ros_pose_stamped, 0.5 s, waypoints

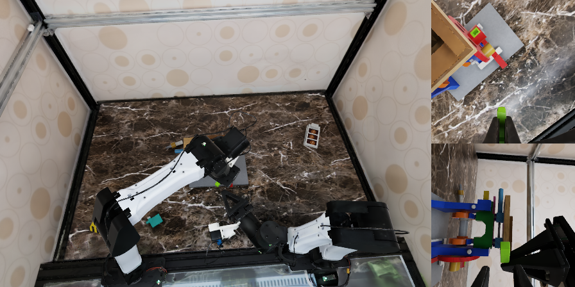R 174 -4 176, 83 56 2, -5 4 100, 23. L 240 -6 193, 25 -19 -95, -66 -75 -2, 7. Camera -113 46 927, 54 -4 -84, -7 -100 0
right_pose: {position: {x: 0.1738, y: -0.0044, z: 0.1758}, orientation: {x: 0.308, y: 0.627, z: 0.622, w: 0.354}}
right_gripper: {position: 0.0227}
left_pose: {position: {x: 0.2400, y: -0.0063, z: 0.1934}, orientation: {x: 0.924, y: -0.348, z: 0.153, w: 0.047}}
left_gripper: {position: 0.0070}

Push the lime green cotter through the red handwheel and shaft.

right_pose: {position: {x: 0.1778, y: -0.0058, z: 0.1772}, orientation: {x: 0.308, y: 0.622, z: 0.624, w: 0.359}}
right_gripper: {position: 0.0239}
left_pose: {position: {x: 0.2399, y: -0.0062, z: 0.1933}, orientation: {x: 0.924, y: -0.348, z: 0.153, w: 0.047}}
left_gripper: {position: 0.0000}
